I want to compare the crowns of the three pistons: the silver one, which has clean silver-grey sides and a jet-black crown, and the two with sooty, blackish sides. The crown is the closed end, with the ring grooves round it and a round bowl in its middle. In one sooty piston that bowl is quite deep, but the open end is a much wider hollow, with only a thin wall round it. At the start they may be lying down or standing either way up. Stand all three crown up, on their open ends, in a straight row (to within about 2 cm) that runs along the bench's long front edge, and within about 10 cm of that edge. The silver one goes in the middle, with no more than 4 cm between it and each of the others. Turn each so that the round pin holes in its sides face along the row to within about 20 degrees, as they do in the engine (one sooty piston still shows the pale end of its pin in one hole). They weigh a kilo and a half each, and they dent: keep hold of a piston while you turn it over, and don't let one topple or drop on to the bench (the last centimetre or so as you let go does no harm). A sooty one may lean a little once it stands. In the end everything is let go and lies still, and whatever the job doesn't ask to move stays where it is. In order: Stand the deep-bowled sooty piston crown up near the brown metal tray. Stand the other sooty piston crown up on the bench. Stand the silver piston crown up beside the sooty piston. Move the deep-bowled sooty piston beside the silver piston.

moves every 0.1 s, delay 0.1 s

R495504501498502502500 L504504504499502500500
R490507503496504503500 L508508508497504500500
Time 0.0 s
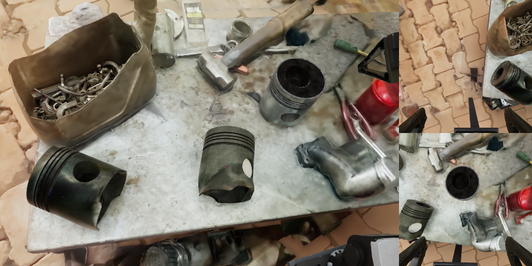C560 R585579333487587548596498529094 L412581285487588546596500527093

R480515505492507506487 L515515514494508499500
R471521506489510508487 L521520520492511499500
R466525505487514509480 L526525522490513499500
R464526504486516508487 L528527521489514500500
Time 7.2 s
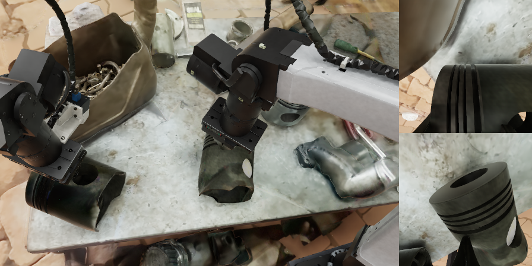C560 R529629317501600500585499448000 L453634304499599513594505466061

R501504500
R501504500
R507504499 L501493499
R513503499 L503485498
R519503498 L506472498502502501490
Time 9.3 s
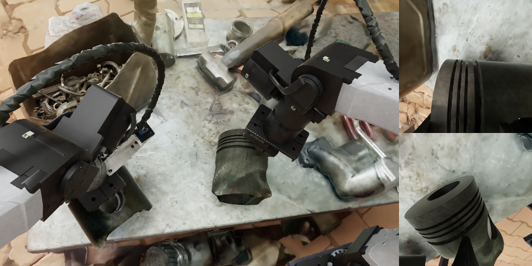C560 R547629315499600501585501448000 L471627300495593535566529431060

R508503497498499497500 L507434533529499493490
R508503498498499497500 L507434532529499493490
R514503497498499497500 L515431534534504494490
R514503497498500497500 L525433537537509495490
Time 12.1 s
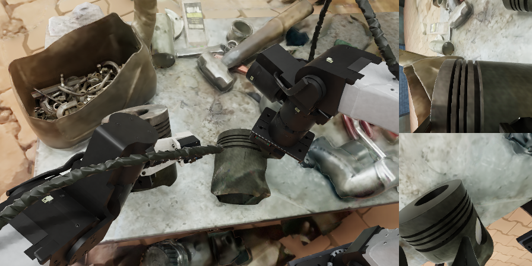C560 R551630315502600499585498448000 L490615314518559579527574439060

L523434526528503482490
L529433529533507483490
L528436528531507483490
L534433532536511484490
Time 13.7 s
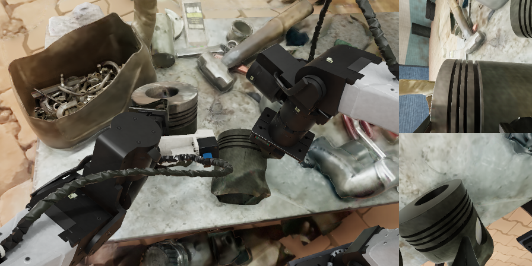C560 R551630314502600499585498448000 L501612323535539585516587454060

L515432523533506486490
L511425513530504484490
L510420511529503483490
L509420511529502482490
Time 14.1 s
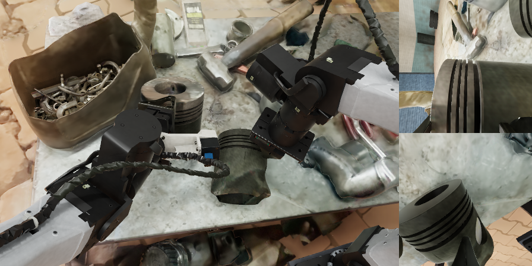C560 R551630314502600499585498448000 L503615327538536585511590457060

L508422510527502482490
L507425510526501483490
L513428519532505485490
L518431528538509488490
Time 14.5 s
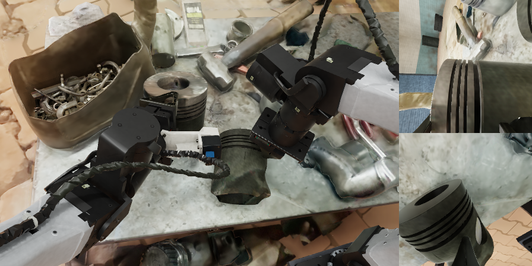C560 R551630314502600499585498448000 L504612328541532586512591461060

L518433527536508488490
L521436531539510490490
L523438529540512492490
L526438531543514492490
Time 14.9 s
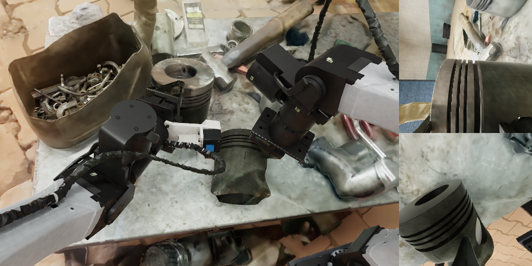C560 R551630314502600499585498448000 L507612335546522586508595471060

L523436524541513491490
L519434517540512491490
L516431511538511490490
L513427507536509489490
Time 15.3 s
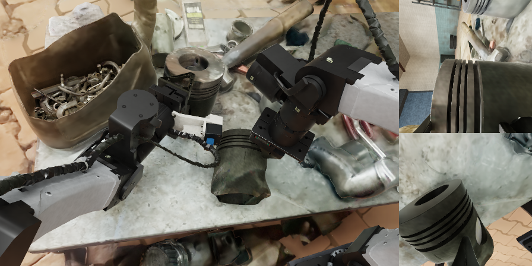C560 R551630314502600499585498448000 L512616344555515582501598481060

L509426501533507488490
L506427497530505487490
L507431500531505488490
L507434503531506488490
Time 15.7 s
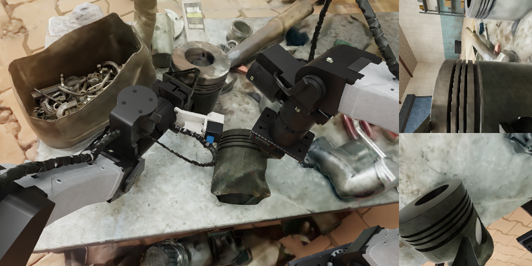C560 R551630314502600499585498448000 L514615346559511580500599487060

L507436505531506489490
L506439504531506489490
L505440503530505489490
L506440503531505490490
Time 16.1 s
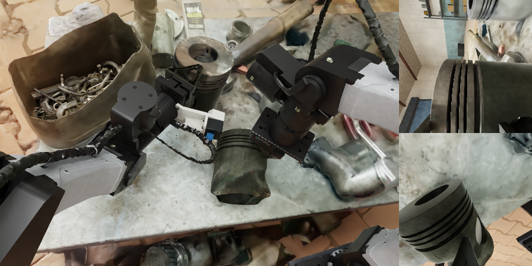C560 R551630314502600499585498448000 L515615349561507579500600491060

L506440502531506490490
L506437499530505489490
L504435496529504489490
L503433494528504488490
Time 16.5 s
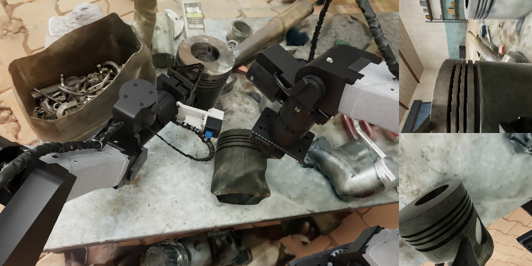C560 R551630314502600499585498448000 L516617351563506577498600493060

L503433493528504488490
L503433494528503488490
L502433494528503488490
L501434494527502488490
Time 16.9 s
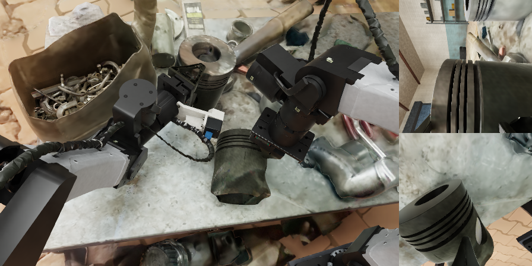C560 R551630314502600499585498448000 L517617351564506576498600494060

L500437494526502488490
L499441493525501488490
L497443493525500488490
L496444494524500488490
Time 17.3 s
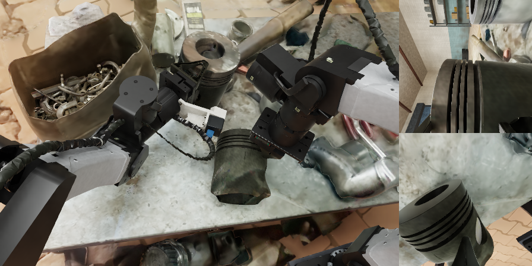C560 R551630314502600499585498448000 L518615351566503575499600497060

L496444494524499488490
L496443494524499488490
L496442494524499488490
L496442494524499488490
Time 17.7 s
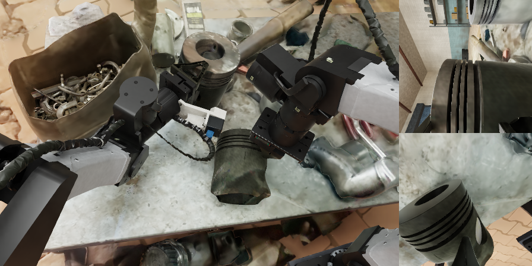C560 R551630314502600499585498448000 L518615351566503575499600497060

L496442494524499488490
R499502501 L494450494524499488490
R499504501 L493458495523500489490
R499505501 L491470496522500489490
R498507501 L488481497521499490490
R501507500 L488482496520499490490
R504508499 L490479494520500490490
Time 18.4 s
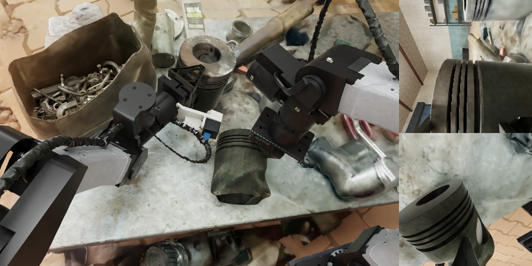C560 R550630315501600499585499448000 L517621353565503576499600497060

R508509498 L493472491521500490490
R510509497 L496464489523501489490
R511508498 L497463489522501490490
R510508499 L498468489518502492490
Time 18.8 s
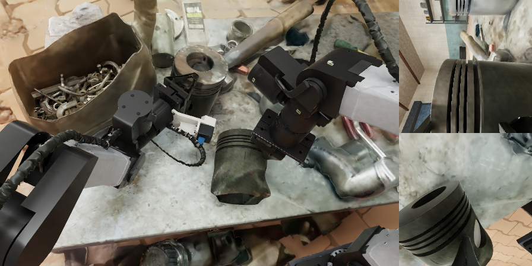C560 R552631314502600499585498447000 L515628354564505576498600495060

R510509498 L498474490515502493490
R509509498 L499480491512502495490
R507508498 L499486491510502496490
R505506499 L500492492507502497490
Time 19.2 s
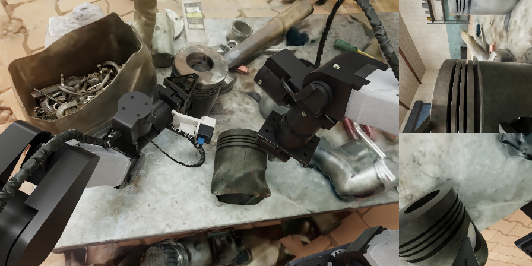C560 R554632314501600499585498447000 L515628354564504577499600496060

R503505499 L500497492506502498490
R503505499 L500501493504502498490
R503506499 L500504493503502499490
R503506499 L500504493503502499490
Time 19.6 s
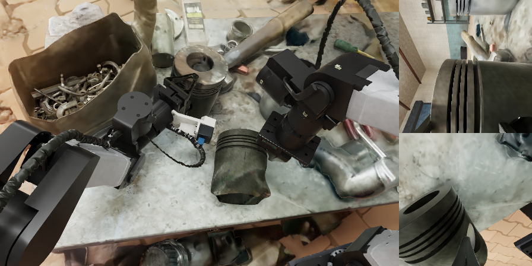C560 R555632314501600499585499447000 L515628354564504577499600496060

R502504499 L500507493502502500490
R501502499 L501510494501502500490
L501513494499502501490
L501516494
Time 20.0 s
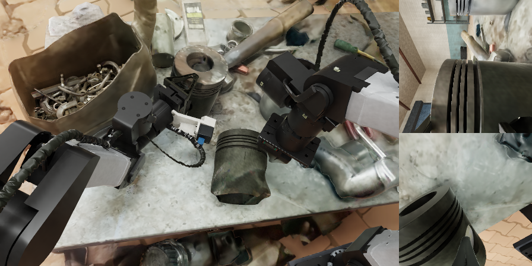C560 R555633314502600499585498448000 L515628354564504576499600496060

L501517494
L500516493
L500516493
L500516493
L500516493
L500516493
L500516493
